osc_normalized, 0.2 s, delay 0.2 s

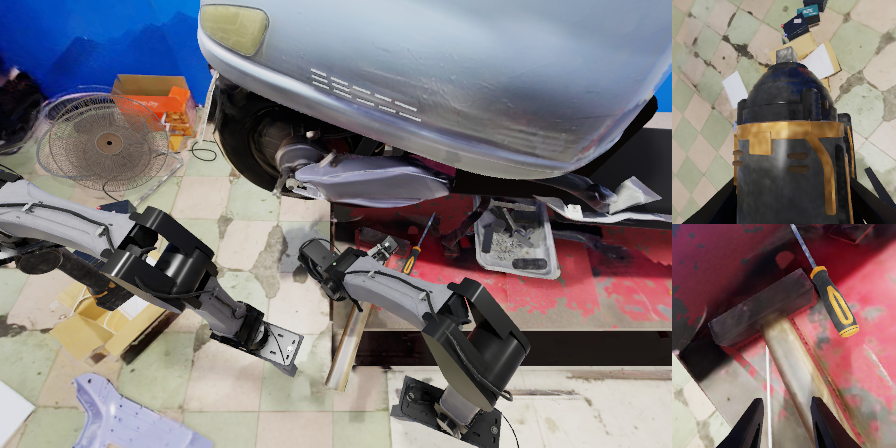R 233 28 82, 64 -20 -74, -48 -86 -17, 37. L -20 631 261, -2 53 -85, 79 -51 -34, 65. Camera -83 -2 812, 48 17 -86, 34 -94 0

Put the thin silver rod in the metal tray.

[-0.048, 0.081, -0.020, -0.055, 0.016, 0.035, 0.26, 0.000, 0.000, 0.000, 0.000, 0.000, 0.000, 0.48]
